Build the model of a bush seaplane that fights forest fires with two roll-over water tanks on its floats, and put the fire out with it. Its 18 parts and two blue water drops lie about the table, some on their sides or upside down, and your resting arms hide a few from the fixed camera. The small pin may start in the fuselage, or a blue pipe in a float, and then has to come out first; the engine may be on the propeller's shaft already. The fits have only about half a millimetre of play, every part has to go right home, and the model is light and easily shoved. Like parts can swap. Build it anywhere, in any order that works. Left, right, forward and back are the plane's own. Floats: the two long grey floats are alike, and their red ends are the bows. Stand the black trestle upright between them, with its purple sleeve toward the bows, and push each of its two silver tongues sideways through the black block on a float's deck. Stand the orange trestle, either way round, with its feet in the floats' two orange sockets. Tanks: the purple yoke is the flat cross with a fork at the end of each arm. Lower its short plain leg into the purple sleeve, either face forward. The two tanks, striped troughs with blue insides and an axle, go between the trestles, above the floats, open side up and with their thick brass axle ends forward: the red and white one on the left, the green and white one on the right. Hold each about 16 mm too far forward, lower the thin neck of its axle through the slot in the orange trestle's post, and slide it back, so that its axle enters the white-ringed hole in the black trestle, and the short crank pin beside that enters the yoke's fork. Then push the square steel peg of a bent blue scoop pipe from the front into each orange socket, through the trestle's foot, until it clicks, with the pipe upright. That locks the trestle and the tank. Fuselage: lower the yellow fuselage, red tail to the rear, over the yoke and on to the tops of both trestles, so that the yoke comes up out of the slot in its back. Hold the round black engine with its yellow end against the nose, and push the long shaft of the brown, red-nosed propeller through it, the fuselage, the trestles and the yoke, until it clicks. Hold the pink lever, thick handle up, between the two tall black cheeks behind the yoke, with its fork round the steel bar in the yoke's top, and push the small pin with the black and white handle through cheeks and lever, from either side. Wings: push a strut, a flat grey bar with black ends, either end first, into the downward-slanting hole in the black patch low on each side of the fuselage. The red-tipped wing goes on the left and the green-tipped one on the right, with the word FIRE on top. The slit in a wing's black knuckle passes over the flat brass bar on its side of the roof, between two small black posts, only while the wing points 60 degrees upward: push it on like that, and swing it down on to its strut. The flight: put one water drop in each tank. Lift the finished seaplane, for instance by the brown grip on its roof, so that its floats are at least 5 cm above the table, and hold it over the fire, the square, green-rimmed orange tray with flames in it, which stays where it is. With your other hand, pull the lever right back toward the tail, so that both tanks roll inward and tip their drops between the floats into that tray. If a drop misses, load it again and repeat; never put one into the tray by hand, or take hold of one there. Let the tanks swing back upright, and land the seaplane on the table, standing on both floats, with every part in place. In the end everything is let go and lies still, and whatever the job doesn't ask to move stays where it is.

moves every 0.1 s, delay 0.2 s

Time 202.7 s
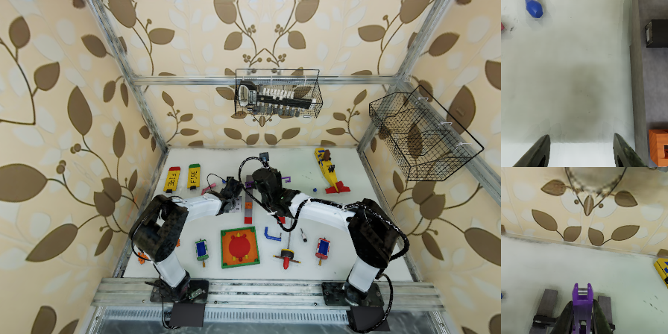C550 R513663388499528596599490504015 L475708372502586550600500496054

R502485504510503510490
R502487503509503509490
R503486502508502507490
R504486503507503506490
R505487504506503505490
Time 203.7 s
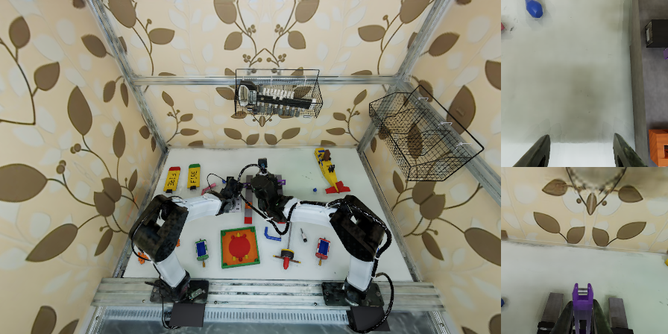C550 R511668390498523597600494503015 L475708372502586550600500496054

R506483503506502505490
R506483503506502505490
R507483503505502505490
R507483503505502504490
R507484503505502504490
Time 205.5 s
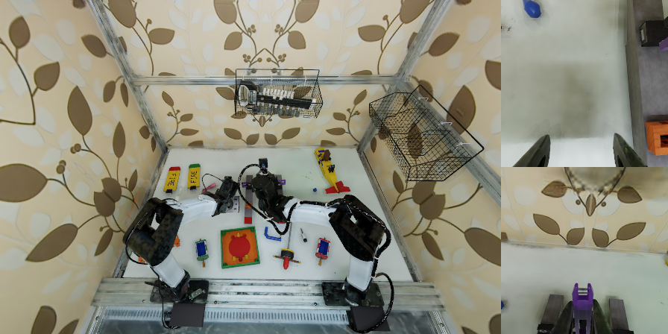C550 R512668390499522598600496502015 L475706371513585551599490491054

R505485502504502503490 L524475506508516475500
R505485502504502503490 L524474505508517475500
R505485502504502503490 L524473505508517475500
R505485502504502503490 L524471505509517475500
R505485502504502503490 L524469505509518474500
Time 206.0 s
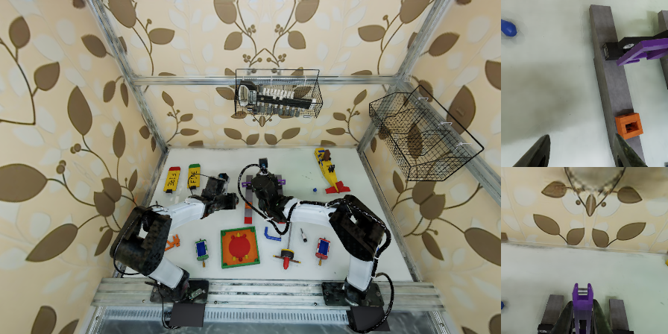C550 R512668390499522598600496502015 L477700372538577552593468480054

R504487501503501503490 L523468504510518474500
R503489500503501503490 L522467503510518474500
R502490499502501502490 L521470502510517476500
R502490499 L519473501509516478500
R502492499 L516482501506513483500
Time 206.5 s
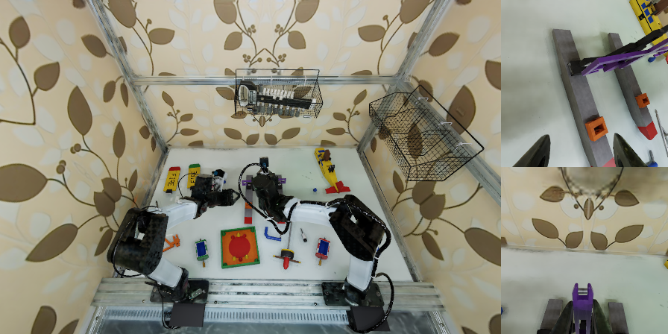C550 R512667391500520598600497501015 L481691374566557549575445464054

R502491499 L513489500503510487500
R501492499 L510494500502507491500
R501492499 L509496499501506493500
R501492499 L507498500501504495500
R501492499 L506499500500504496500
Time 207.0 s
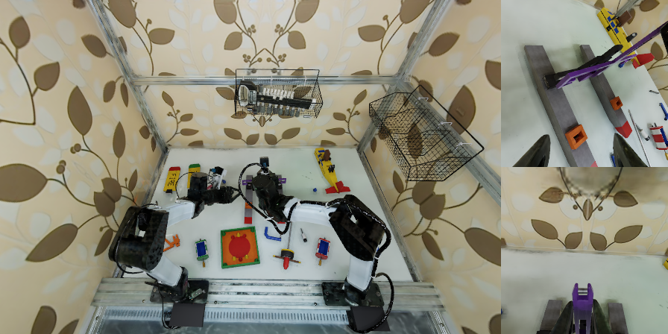C550 R513666391500520598600497501015 L483687375576547546565439455054

R501492499 L506500500500503496500
R501492499 L506500500500503496500
R501492499 L506500500500503497500
R501493499 L506501500500503497500
R500496499 L505501500500503497500
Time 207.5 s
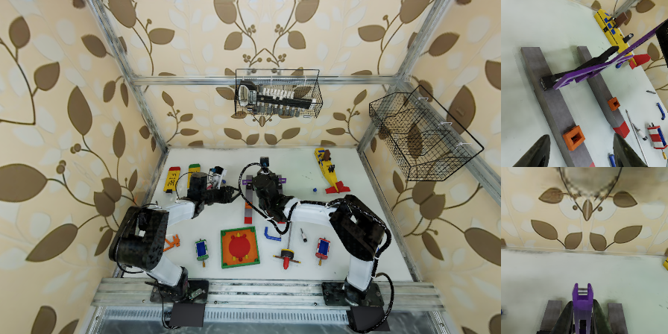C550 R513666391500519598600498500015 L483687375576545546564438455054

L506501500500503497500
L506501500500503497500
L505501500500503497500
L505501500500503497500
R501501503 L506501500500503497500
R503501505501501501490 L506501500500503497500
R502501506 L506501500500503497500
R502501507502502501490 L506501500500503497500
R501503506 L506501500500503497500
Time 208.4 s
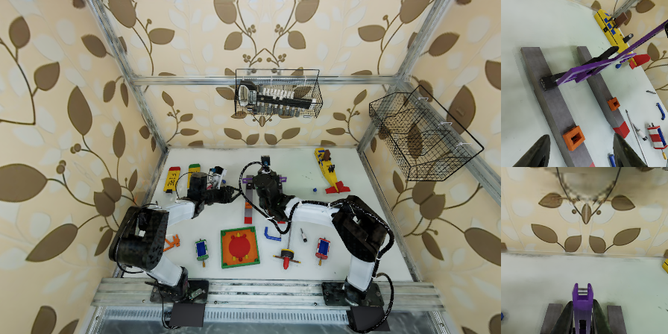C550 R514664391501518598600499499015 L483687375576545546564438455054

R499504504 L505500499500503497500
R499506504 L504499499500502498500
R498507504 L503498499
R498508504 L502499500
R498508503 L502499500
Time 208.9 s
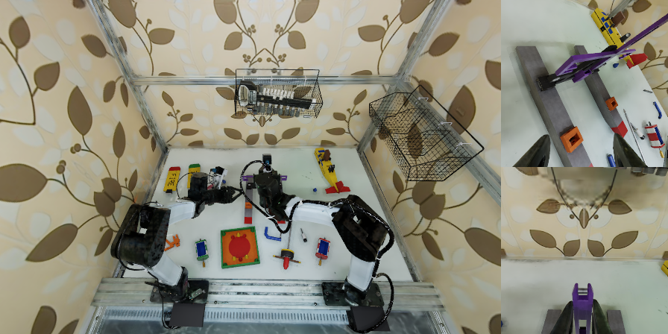C550 R514662392501516599600501498015 L484687375578544544562436454054

R498508503
R498508504
R498508504
R498508503
R498508503
R498508504
R498508504
R498508503
R498508503
R498508504
R498508504
R498508504
R498508503
R498508503
R498508503
R498508503
R498508503
R498508503
R498508503
R498508503
R498507503
R498503502
R498499501
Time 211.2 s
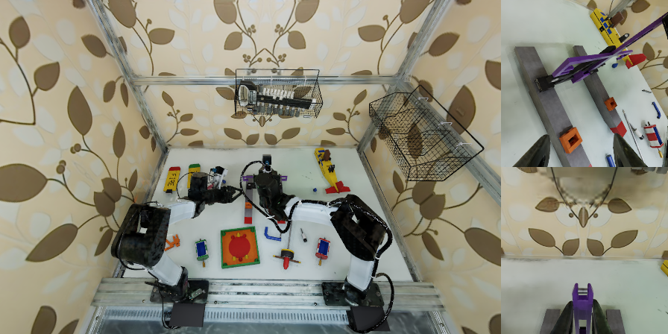C550 R514664392502517599600500498015 L484687375579543544561436454054

R498497501
R498497501
R499498501
hold
hold
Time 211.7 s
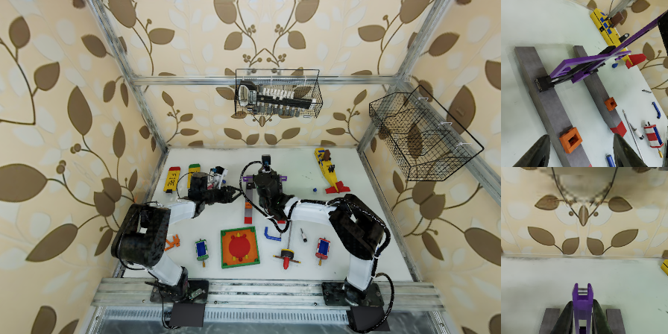C550 R514664392502517599600499498015 L484687375579543544561436454054

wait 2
R498500499
R497500498
R496501498
R496502498
R497501499
R498500498
R498499498
R498499498
R498499498
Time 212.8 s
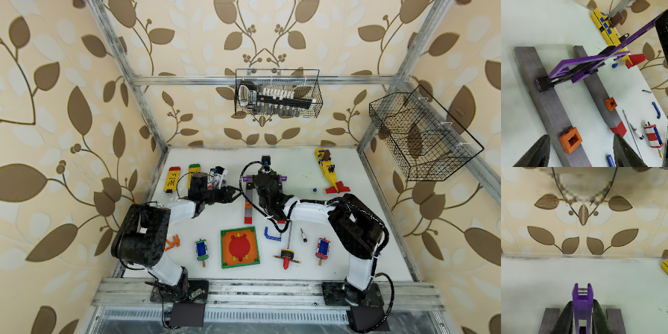C550 R514665393502517599600499498015 L484687375579543544561436454054

R498499498
R498499498
R498499498
R498499498
R498500499
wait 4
R501502501
R502503501
R503505502
R504507502
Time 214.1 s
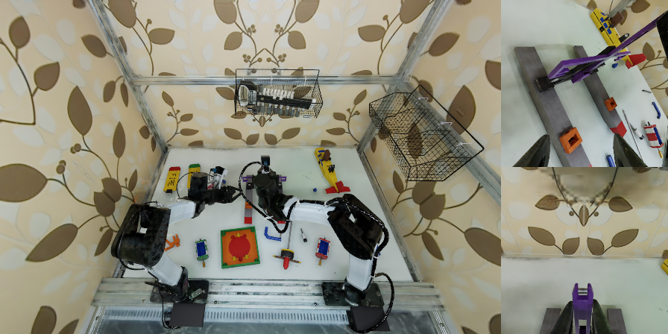C550 R514665392502516599600499498015 L484687375579543544561436454054

R504508502
R504508501
R503507500
R503507500
R503507500
